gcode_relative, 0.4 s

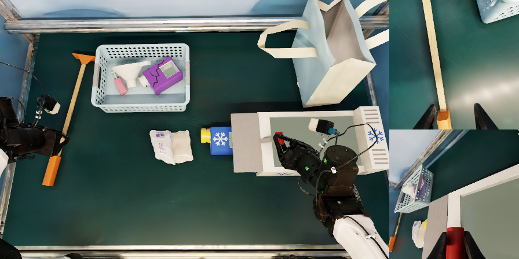R 345 -228 114, 77 43 -47, 1 -74 -67, 20. L 361 398 89, 32 -14 -94, -28 -96 5, 46. Camera 150 -1 853, 29 1 -96, 0 -100 -1

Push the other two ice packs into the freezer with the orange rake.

T1 G91 G1 X0.0 Y0.0 Z0.0 A0.0 B0.0 C0.0 S0.0
T2 G91 G1 X2.7 Y15.5 Z-6.4 A0.6 B0.0 C2.5 S45.7
